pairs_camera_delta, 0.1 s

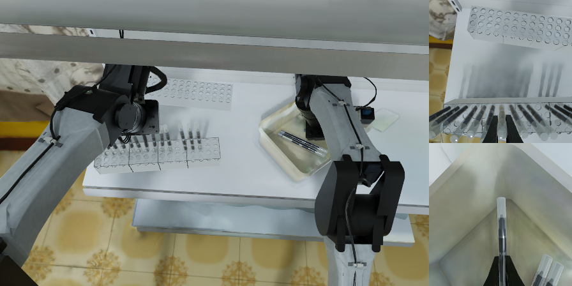R 292 -33 785, 50 32 81, -10 95 -31, 9. L -163 -51 661, -7 -3 100, 100 -4 6, 10. Camera 711, 0 -46 -89

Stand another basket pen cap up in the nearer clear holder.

R: position x=-20 y=-36 z=-50 rotation rx=+4.4 ry=-3.5 rz=-4.4 grip=-7 | L: position x=+0 y=-3 z=-12 rotation rx=+1.4 ry=+0.5 rz=-0.8 grip=+14
